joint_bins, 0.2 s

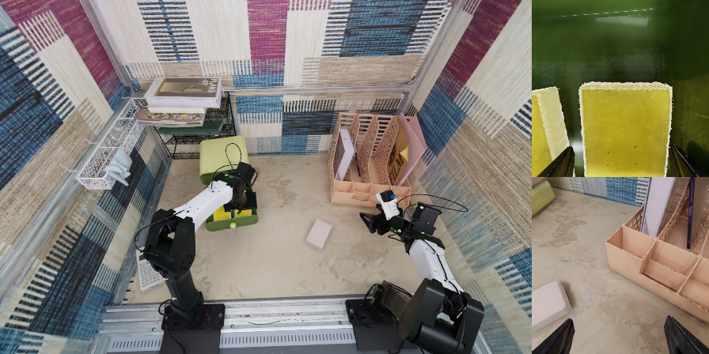R joints -29 60 30 -12 -46 -33, 298 -334 147, 79 38 -48, 42 -91 -1, 80. L joints -26 101 80 -51 -8 -30, 362 151 111, 30 -1 -95, 8 -100 4, 79. Camera -128 55 880, 64 0 -77, -3 -100 -2

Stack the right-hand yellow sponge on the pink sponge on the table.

128 128 128 128 128 128 218 129 128 119 137 129 130 212
